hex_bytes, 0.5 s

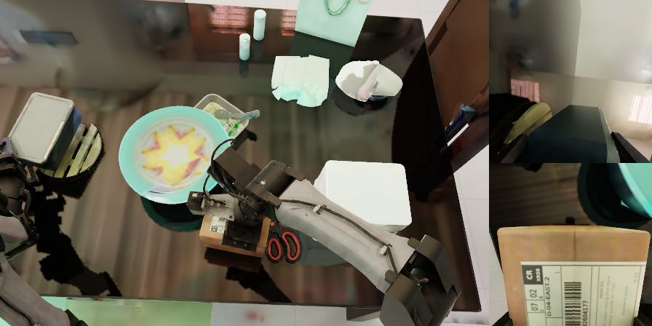R 1 782 243, -22 97 6, 18 -2 98, 80. L -527 828 426, -21 19 96, -9 -98 17, 80. Camera 903, 2 90 44, 100 -2 0

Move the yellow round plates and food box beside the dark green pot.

7FB8048048008008004357FE7FB8048067F58068E9
